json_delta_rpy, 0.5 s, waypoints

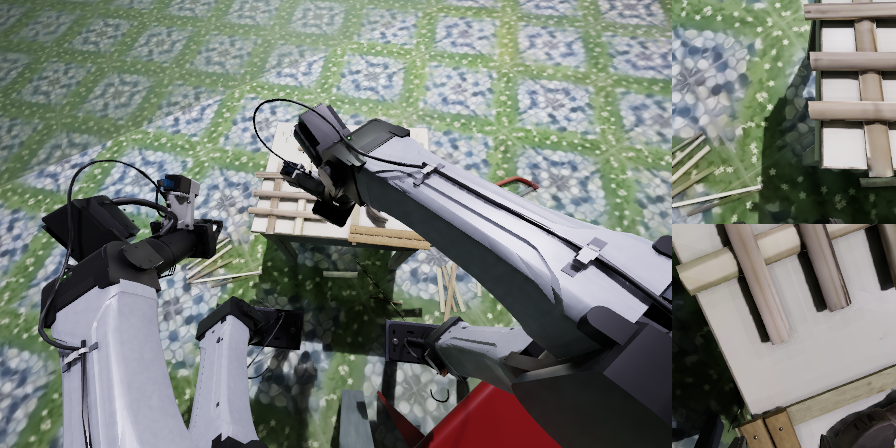R 263 41 118, 19 20 -96, 93 -35 10, 34. L 197 299 125, 63 5 -78, 2 -100 -4, 37. Camera 60 -3 560, 34 7 -94, 9 -99 -4

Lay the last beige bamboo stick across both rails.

{"right": {"position": {"x": -12.7, "y": -162.7, "z": 26.2}, "rotation": {"roll": -0.6, "pitch": -4.6, "yaw": -30.2}}, "left": {"position": {"x": -0.1, "y": -0.2, "z": -0.2}, "rotation": {"roll": -0.1, "pitch": 0.0, "yaw": -0.1}, "grip": 0.41}}
